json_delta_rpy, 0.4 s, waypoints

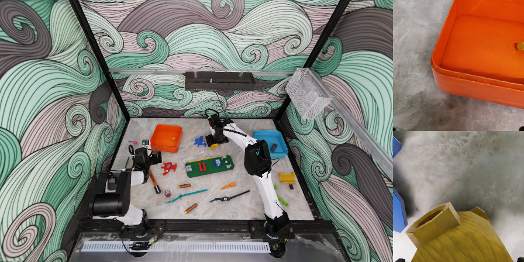R 475 -68 48, 25 6 -97, 27 -96 1, 87. L 383 321 72, 86 3 -52, 5 -100 3, 95. Camera -135 54 887, 65 0 -76, 1 -100 1

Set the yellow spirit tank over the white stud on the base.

{"right": {"position": {"x": 7.7, "y": 0.4, "z": 4.7}, "rotation": {"roll": 0.6, "pitch": -1.2, "yaw": -0.5}, "grip": 0.91}, "left": {"position": {"x": 0.0, "y": 0.0, "z": 0.1}}}
